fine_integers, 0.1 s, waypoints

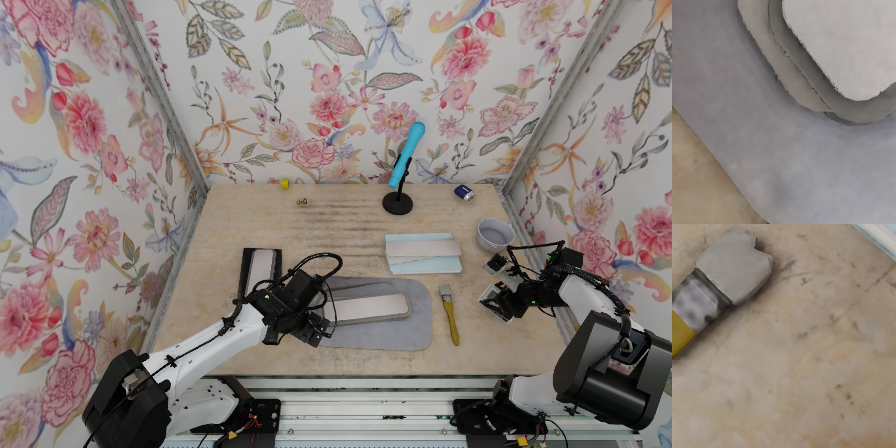R 269 -345 86, 40 40 -82, 70 -71 -1, 64. L 198 150 81, 31 -18 -93, -50 -86 0, 90. Camera -124 67 863, 64 1 -77, 0 -100 -1
26940,-34463,8616,-25875,-10547,-7969,6377,19776,14973,8060,28914,-7831,5393,9030

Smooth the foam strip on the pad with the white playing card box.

26933,-34563,6319,-25837,-10698,-7911,5330,20948,12386,7807,28562,-10222,4430,9155
